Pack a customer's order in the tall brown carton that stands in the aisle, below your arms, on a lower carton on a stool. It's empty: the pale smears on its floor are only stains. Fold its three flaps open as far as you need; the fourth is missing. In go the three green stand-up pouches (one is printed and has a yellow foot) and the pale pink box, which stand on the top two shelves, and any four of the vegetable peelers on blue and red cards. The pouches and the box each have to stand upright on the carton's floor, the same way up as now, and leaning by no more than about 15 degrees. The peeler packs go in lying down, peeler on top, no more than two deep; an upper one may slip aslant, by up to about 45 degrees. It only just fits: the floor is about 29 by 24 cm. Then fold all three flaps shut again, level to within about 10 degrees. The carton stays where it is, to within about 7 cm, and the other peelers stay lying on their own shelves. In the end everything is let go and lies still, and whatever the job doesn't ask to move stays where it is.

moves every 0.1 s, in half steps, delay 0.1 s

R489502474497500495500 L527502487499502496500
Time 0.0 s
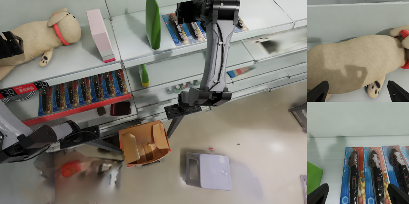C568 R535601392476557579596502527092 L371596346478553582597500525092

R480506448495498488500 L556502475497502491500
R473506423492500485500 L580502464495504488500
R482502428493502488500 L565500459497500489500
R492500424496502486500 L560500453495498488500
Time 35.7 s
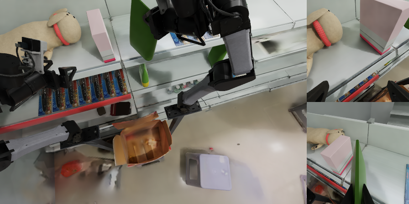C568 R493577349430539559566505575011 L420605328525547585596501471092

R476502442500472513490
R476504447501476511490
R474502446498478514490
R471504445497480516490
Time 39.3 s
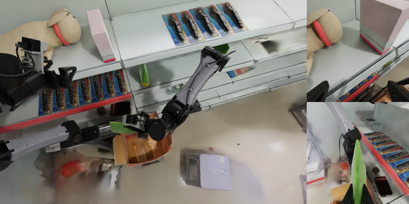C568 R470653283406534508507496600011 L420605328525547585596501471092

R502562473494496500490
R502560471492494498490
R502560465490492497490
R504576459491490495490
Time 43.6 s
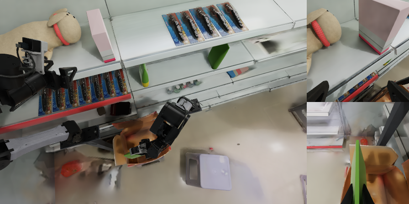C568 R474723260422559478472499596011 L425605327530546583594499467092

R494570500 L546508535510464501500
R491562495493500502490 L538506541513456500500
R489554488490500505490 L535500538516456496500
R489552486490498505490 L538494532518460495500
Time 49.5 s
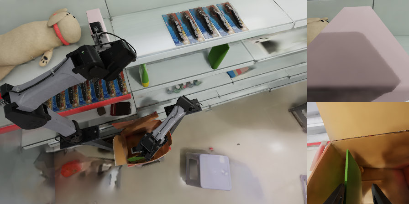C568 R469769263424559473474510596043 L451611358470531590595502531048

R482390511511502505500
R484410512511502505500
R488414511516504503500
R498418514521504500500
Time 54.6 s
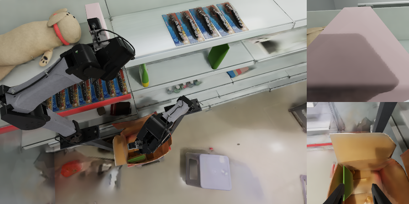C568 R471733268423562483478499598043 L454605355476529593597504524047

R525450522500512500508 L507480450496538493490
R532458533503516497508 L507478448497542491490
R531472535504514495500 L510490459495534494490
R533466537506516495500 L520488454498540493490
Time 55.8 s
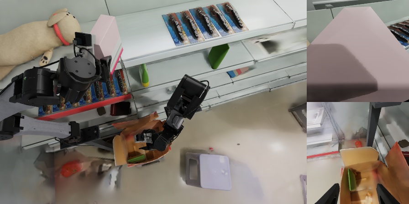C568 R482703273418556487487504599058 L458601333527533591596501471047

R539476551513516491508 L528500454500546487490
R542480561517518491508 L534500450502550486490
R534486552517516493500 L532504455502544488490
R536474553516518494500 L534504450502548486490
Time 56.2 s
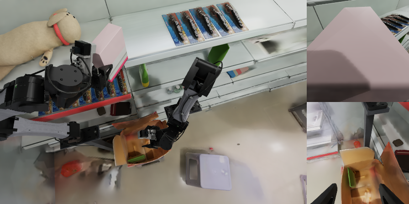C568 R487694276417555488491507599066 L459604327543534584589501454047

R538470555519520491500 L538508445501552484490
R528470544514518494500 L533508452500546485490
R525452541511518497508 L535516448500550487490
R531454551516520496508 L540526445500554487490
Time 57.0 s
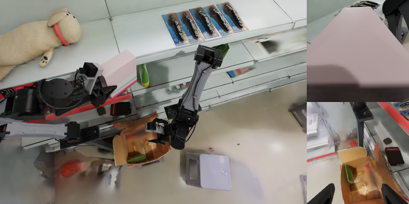C568 R496681282419558497499504600074 L463618315568539562567503425047

R524444545512518502508 L530540457501548490490
R522444551514518502508 L534538456502550488490
R522444551514518502500 L534538456500548485490
R522440551513518504500 L535542454500550485490
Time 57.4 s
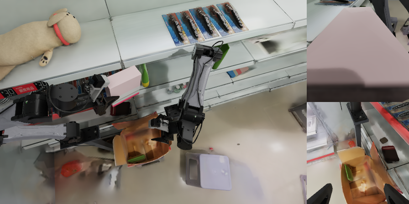C568 R500673284419559499503506600081 L463632312573546550554505416047

R524440551515518505500 L535540452500552485490
R524438551515518507500 L535540452503552484490
R515454548515516507500 L535540452503554484490
R503472545517514505500 L536540450503554484490
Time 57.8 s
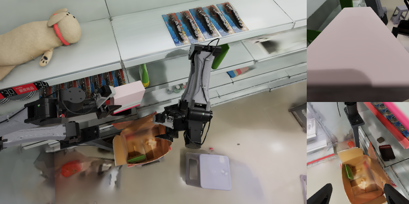C568 R504666286419559501506507600081 L464644308577552537541505409047

R497484539519510506500 L533538452501554482490
R496486528517508505500 L533538447502556480490
R494484521515506507500 L533536447500556479490
R494484519515506507500 L532528449501554477490
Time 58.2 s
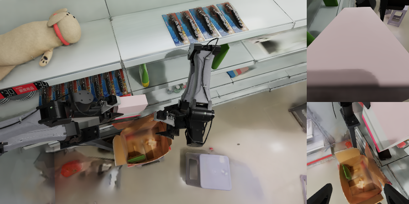C568 R505665289419559505510505599081 L464661304579559520522502403047

R495488517513504506500 L532506457501546475490
R497492516511502503500 L529502459501542475490
R498496514510500501500 L529500461501540475490
R500498508506500500500 L524502461501538477490
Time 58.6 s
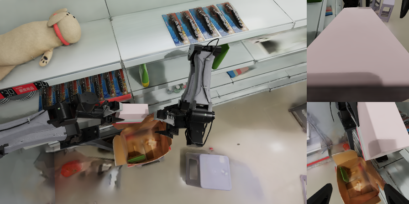C568 R504663290418556509511501599081 L465667300581559508509501400047

L521502467500534479490
L520494468499532477490
L521490471499530477490
L519490470499528477490
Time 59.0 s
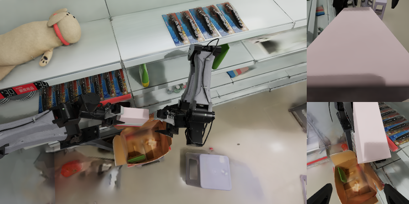C568 R504663291418556509511500599081 L465671298580559502503499400047

L517490470498526479490
L517490472498526479490
L516490474498524479490
L516486476498522479490
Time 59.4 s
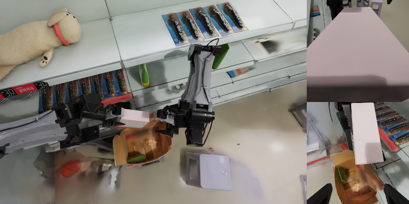C568 R504663291418556509511500599081 L466673297580559497498499400047

L516482476498520479490
L515478477498520479490
L515478479498518479490
L513478479498518479490
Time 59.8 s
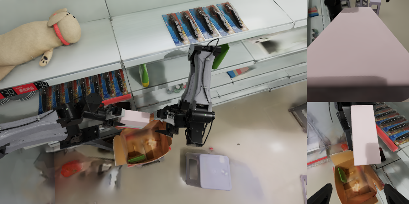C568 R504663291418556509511500599081 L466674297581559496496499400047

L513478479498518480490
L513476479499516481490
L514474481499514483490
L511476485500512485490
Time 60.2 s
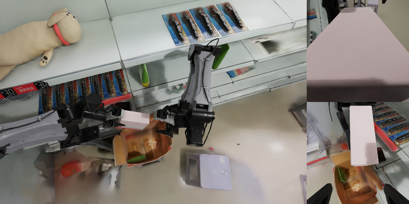C568 R504663291418556509511500599081 L467673296583555493493499400047

L508482488499510489490
L503490490500506494490
L499498496
hold
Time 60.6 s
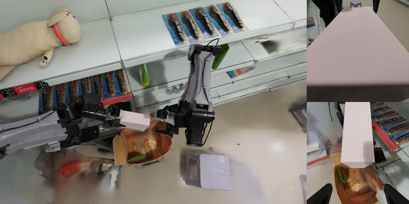C568 R504663291418556509511500599081 L468671294586551490488499401047

hold
L499504502
L499504502
L499504502
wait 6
R474512503499500498500
R453522505499502496500
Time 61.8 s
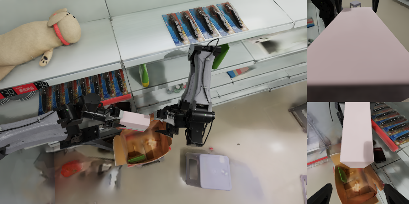C568 R503663290418556509511500599081 L468671294585551489488499401047

R450524506
R457526497500494494500
R464524489500490494500
R462522493498492493500
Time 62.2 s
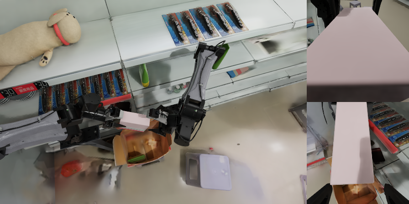C568 R495666293420558513515499599081 L468671294585551489488499401047

R471518493497492495500
R476514491497492497489
R482512490496492499489
R481512494496494499494
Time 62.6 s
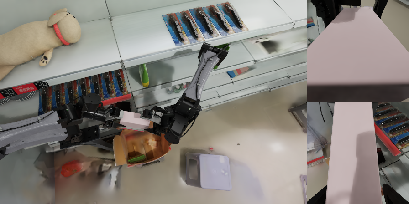C568 R491667293421560512514498599071 L468671294585551490489499401047

R482512497496496499500
R482510499494496498500
R482510497494496498500
R489512497494496498492
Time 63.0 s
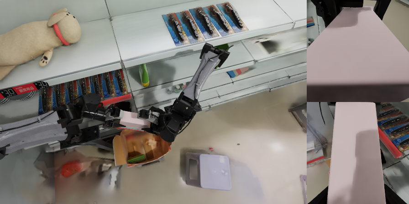C568 R488667293421561512513498599071 L468671294585551490489499401047

R495510494494496498492
R500510494496496499495
R501510498
R501510498
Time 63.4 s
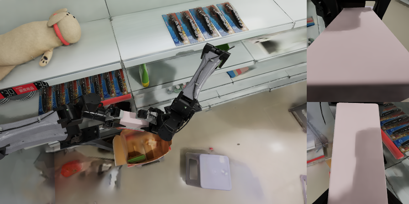C568 R487667293422561511512497599063 L468671294585552490489499401047

R501510498
R501508498494500500493
R500502500496500501493
hold
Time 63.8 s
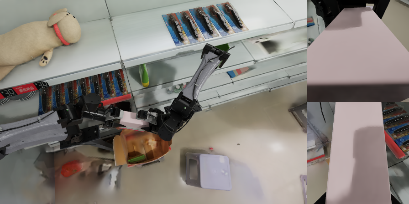C568 R487669293422562510511499599056 L468671294585552490489499401047

hold
hold
hold
R500502500500500500460
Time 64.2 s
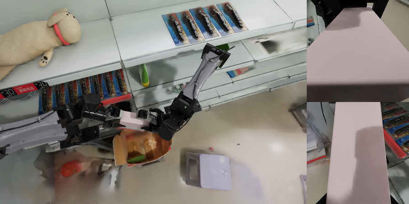C568 R487669292422561509511500599056 L468671294585552490489499401047

R500502500500500500460
R500500500500500500460
R500500500500500500460
R500500500500500500460
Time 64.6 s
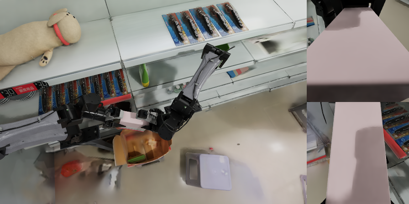C568 R487669292421561509511500599047 L468671294585552490489499401047

hold
hold
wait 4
L500496500500500500524
L498494499500500500524
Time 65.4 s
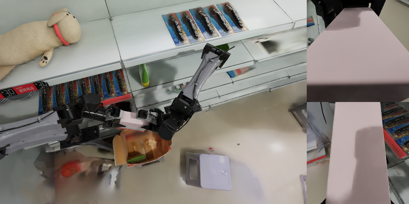C568 R487669292422561509511500599047 L468671294585552490489499401049

L499496498500500500527
R498494501 L497504497498500501507
R495490503 L495510496
R495490503 L494510498
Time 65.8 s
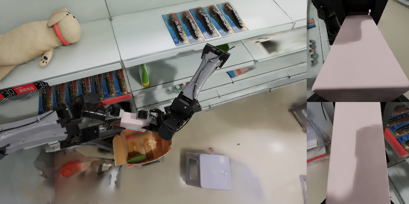C568 R488670292423563508510500599047 L468670294586550490489500401076

R495490503 L493510496
R497492503 L495510496
R497492503 L495510496
R498492501 L495512496
R498492501 L495512496
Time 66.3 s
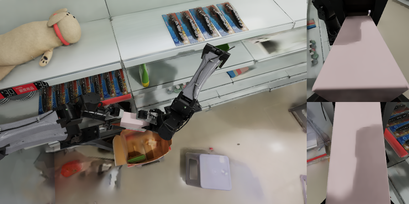C568 R488670292422563508510500599047 L468669294586550490489500401076

R498492501 L495510496
R498492501 L495512496
R511508497 L478496497498500506500
R527522494 L458482500499500510500
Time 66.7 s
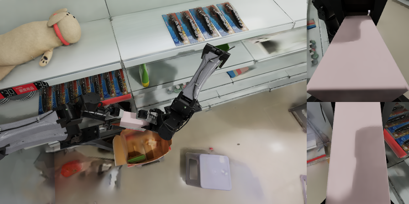C568 R487669293422562509511499599047 L468669294586550490489500401076

R527550487499496498490 L450470500501506517500
R524578484500494494490 L453456496504514522500
R505596483501490490490 L462462488506524527500
R490596466497486491490 L463476483505528531500
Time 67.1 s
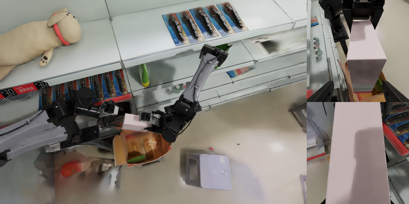C568 R491677292422562509509496600047 L462661297583555492489503401076

R481592452491480489490 L466490481504530535500
R475590444489476488490 L468492482507528533500
R472588439487472488490 L470486483509528532500
R473588436487470488490 L469484484510528530500
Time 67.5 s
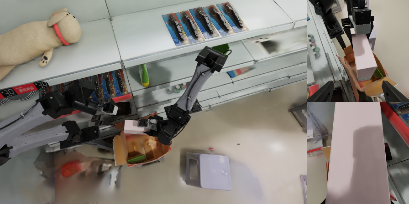C568 R487691289426567506502493600047 L459659296573567484477503403076

R481560444486474492490 L474492490507520525500
R482558442485474493490 L473496494511520526500
R480562442485474493490 L472498496512520529500
R479582446488472490490 L475490501515522532500
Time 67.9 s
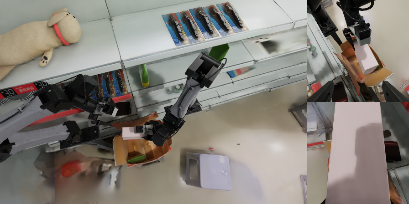C568 R484701284428570500493494600047 L457656295565574481467504406076

R483592451489472488490 L476490503519524533500
R482588449486472490490 L474496503518524537500
R483574447483474493490 L472500502519524535500
R485572447481476494490 L473500506521524535500
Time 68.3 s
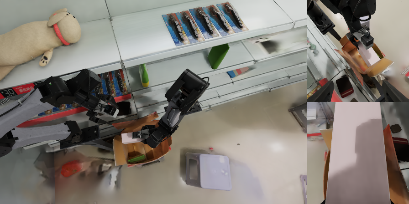C568 R482718282435576498485490598047 L457653296554582481457508410076

R481570446480476498490 L474504511522526538500
R478560447480480498490 L476504511521522535500
R482562451480480498490 L477506514523522536500
R481560452479482500490 L477506514523524534500
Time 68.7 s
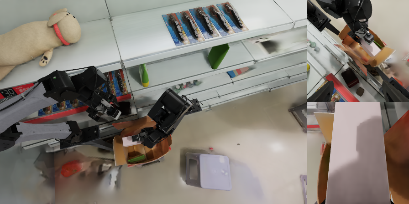C568 R480729280438578494479491597047 L456652298542590485447510416076

R486562458480482498490 L479504515522522532500
R494540465482484499490 L479504521527524535496
R497514468482486499490 L479504523530528538500
R500498466483488501490 L479504527536530540495
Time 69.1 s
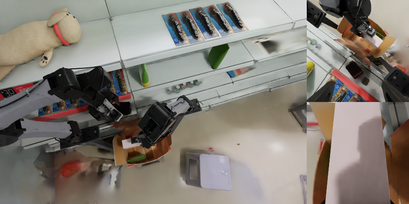C568 R478737279439579491476492597047 L456652300532594490439513422074

R503500470484490499490 L477504529538530541500
R506502475486490498490 L474502532540530539500
R508504475487490496490 L475498534543530538500
R508506480489492497490 L476498537545528537495
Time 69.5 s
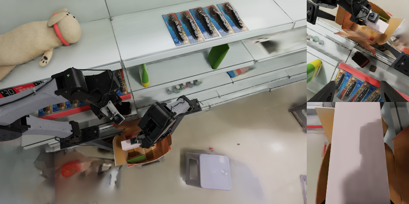C568 R477736277438577487474496597047 L457652303518598505426517435070

R510508488493494496490 L478496537545528537495
R508506494497496497490 L478496531535520529500
R505502497 L479496533534518527500
L480494532536520527500
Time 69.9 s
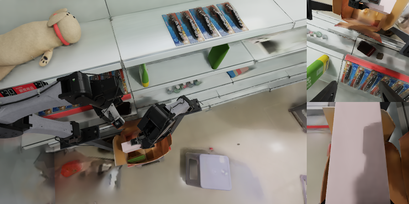C568 R478737275439577482472500596047 L456652306511598519418520446066

L483494528534520527500
R503500503 L484496531536520526495
R503500503 L484496533539520524495
R503500503 L486498531537518524500
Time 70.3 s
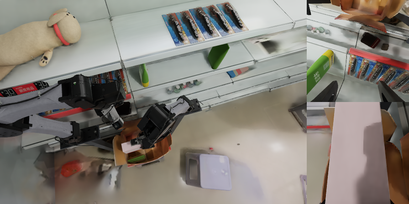C568 R478737275439577482472500596047 L456651308508595530413522455062

R503502503 L486502525527514521500
R503500503 L487500523520508517500
R503500505 L487502517514506515500
R503500505 L487502515512506514500
